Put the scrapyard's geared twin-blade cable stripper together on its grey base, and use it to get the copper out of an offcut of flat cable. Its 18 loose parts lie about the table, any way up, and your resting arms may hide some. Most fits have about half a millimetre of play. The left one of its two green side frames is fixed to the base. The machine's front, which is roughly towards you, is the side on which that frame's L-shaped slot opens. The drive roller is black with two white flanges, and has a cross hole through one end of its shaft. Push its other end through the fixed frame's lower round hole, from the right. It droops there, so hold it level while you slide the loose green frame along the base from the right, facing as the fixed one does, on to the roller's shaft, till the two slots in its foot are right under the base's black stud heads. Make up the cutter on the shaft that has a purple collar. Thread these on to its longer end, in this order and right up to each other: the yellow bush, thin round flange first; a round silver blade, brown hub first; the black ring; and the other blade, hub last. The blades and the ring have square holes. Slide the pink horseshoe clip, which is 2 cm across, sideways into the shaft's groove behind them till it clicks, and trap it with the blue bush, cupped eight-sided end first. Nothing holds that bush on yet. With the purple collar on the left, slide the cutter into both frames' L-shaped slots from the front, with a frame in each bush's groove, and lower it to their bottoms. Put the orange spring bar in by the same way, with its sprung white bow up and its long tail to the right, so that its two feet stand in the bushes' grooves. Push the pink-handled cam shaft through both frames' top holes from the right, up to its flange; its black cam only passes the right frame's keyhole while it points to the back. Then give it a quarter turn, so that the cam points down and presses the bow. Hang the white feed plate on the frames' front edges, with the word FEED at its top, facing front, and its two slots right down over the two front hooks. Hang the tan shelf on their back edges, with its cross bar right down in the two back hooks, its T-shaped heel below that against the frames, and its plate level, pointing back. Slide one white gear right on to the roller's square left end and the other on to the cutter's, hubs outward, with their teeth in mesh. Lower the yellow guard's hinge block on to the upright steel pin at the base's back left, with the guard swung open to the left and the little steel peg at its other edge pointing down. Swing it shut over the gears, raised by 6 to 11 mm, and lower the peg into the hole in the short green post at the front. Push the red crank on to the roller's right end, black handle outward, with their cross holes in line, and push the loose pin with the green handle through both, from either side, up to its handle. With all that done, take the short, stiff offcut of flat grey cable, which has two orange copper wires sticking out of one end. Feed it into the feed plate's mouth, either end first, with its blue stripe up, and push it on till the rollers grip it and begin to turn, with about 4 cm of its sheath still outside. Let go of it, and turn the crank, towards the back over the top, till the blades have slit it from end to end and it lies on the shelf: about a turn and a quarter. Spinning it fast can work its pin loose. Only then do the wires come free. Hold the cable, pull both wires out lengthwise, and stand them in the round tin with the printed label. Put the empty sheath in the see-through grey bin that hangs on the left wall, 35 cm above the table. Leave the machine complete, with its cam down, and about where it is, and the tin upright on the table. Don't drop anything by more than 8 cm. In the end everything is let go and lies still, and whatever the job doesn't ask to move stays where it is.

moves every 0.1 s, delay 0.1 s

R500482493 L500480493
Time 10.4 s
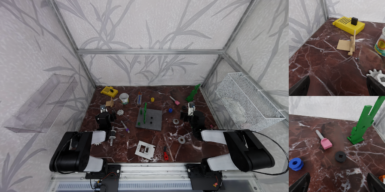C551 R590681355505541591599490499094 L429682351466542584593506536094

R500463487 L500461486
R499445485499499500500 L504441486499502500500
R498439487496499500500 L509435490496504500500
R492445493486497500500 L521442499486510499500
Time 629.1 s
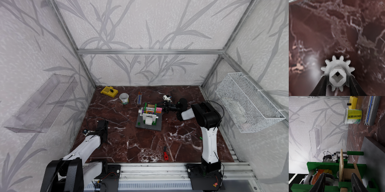C551 R530674361401498513499600503043 L420699304452586518535500594037

L500500499500500500476
L501500500500500499487
L502500500500501499490
L502500500500501499490
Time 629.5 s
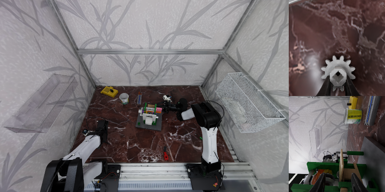C551 R530674361401498513499600503043 L420699303452586518535500594023

L502500500500501499491
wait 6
L501491500
L501481500
L500474501
L498469505
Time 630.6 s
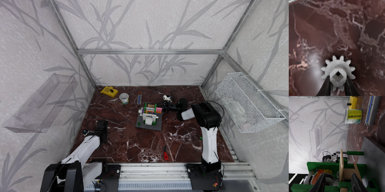C551 R530674361401498513499600503043 L421696302454587517536501593023

L497477504
L497487502
L497493502
L497494505502499502490
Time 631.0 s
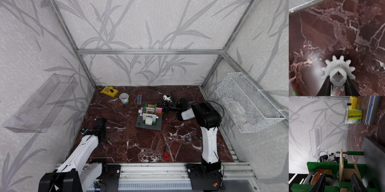C551 R530674361401498513499600503043 L421692302455588516536502593023

L497493507504499502490
L497493508504499502490
L496493508504499503490
L496492509504499503490
L496492509505499503490
L496492509505499503490
L496492509505499503490
L496492509504499503490
L496493509504499503490
L508492517501499495490
L519492524498500487490
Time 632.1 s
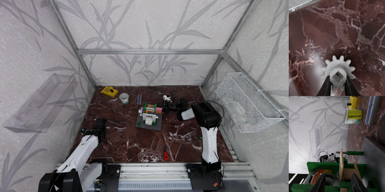C551 R530674361401498513499600503043 L422691303457589514537503593023

L534492532494500477490
L546495532491500470490
L554496529488498466490
L558497526486497464490
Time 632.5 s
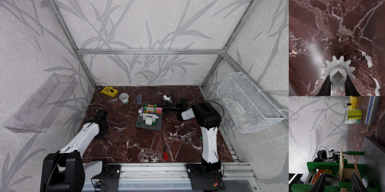C551 R530674361401498513499600503043 L431689313479597508538501592023

L560495523484495463490
L562493520483493463490
L562490520482491463490
L562488519480490463490
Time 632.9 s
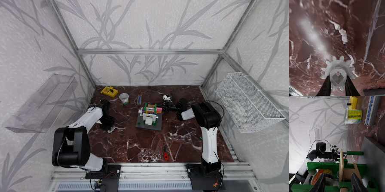C551 R530674361401498513499600503043 L450687325518598491535502594023

L560487520479489464490
L559485520478488464490
L558483521477487465490
L556481523476485465490
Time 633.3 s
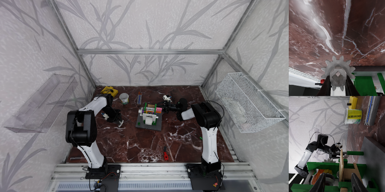C551 R530674361401498513499600503043 L465685335550584479528507596023

L552480525475484466490
L549480525474484467490
L543482521475485471490
L538483517477486475490
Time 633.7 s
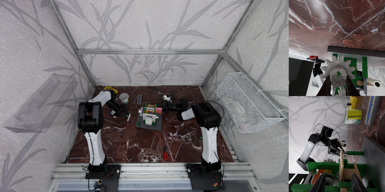C551 R530674361401498513499600503043 L476682345572564475520515597023

L534486507481489482490
L531488501485492488490
L530492496488495493490
L529495495490496495490
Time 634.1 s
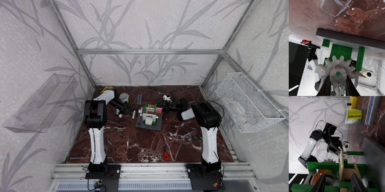C551 R530674361401498513499600503043 L484679347581552473517523596023

L521498497493496496490
L512498498494496497490
L506496500495496497490
L504495500496496498490
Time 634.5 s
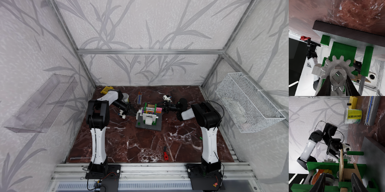C551 R530674361401498513499600503043 L489680346582550472517526595023

L504495500496497498490
L503495499496497498490
L503494499496497498490
L503494499496497498490
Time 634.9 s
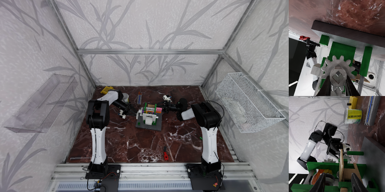C551 R530674361401498513499600503043 L489680346582550472516526595023

L503494499496497498490
L503494498496498497490
L503494499497498497490
L503494499497498497490
L503494498497498497490
L503494498497498497490
L503494498497498498490
L503494498497498498490
L503494498497498498490
L503494499497498498490
L503494499497498498490
L503494498497498498490
L503495498497498498490
L503495498497498498490
L503495498497498498490
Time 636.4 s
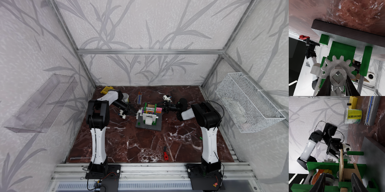C551 R530674361401498513499600503043 L490680346583549472516527595023

L503495499497498498490
L503495499497498498490
L503495499497498498490
L502495499497498498490
L502495498497498498490
L502496498
L502496498
L501496498
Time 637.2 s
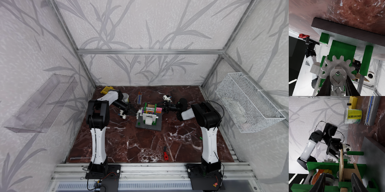C551 R530674361401498513499600503043 L490680346583548473515527595023

L501496499
L501497499
L501497498
L501497498
L501496498
L501496499
L501496499
L501496499
L501496499
L501496499
L501497499
L501497499
L500498498
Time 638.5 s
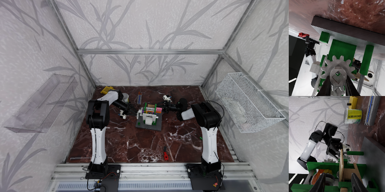C551 R530674361401498513499600503043 L490679346584547473515528595023

L500498498
L500498498
L503497499501500500490
L505496500503500499490
L507496500503500499490
L507496500504500499490
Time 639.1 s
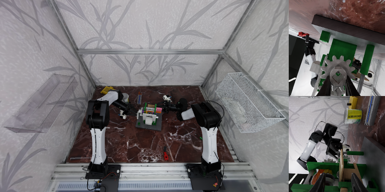C551 R530674361401498513499600503043 L490679346584547474514528595023

L506498501
L505499500
L504499501
L502499501
